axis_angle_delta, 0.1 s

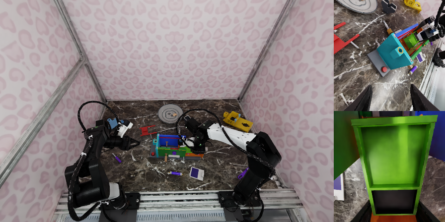R 259 -115 70, 10 1 -100, 99 -7 10, 56. L 253 233 167, 25 -78 -57, -58 -59 55, 57. Camera -140 64 874, 66 -1 -75, -2 -100 0

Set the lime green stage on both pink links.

right position: 0.1 0.0 -0.3; rotation: -0.82 0.58 0.04 0.5; gripper: 1.5
left position: 0.0 0.0 0.0; gripper: 5.9
